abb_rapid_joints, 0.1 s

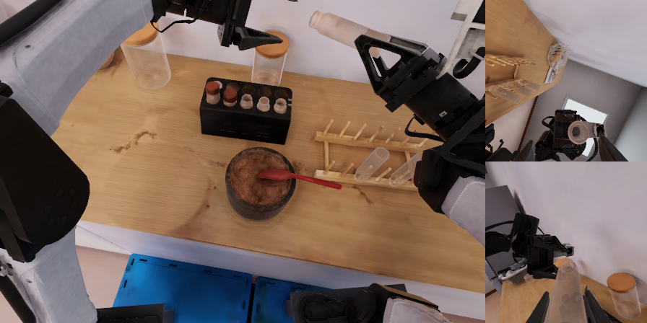R joints -20 72 33 59 -58 38, 348 -203 323, 75 63 18, 65 -67 -35, 30. L joints -21 121 117 -34 65 -75, 429 -96 302, 0 -97 -26, 34 -25 91, 54. Camera 52 0 556, 46 -7 -89, -7 -100 4
T_ROB_R: MoveAbsJ [-20.0,72.2,33.1,58.6,-58.1,38.2], vmax, fine, tool0;
T_ROB_R: g_MoveTo 29.9;
T_ROB_L: MoveAbsJ [-20.5,120.6,116.6,-34.0,65.2,-74.7], vmax, fine, tool0;
T_ROB_L: g_MoveTo 53.8;

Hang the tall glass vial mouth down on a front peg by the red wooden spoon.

T_ROB_R: MoveAbsJ [-18.3,69.2,35.3,43.5,-51.3,33.6], vmax, fine, tool0;
T_ROB_R: g_MoveTo 23.8;
T_ROB_L: MoveAbsJ [-20.5,119.3,115.5,-35.1,63.0,-62.2], vmax, fine, tool0;
T_ROB_L: g_MoveTo 54.2;
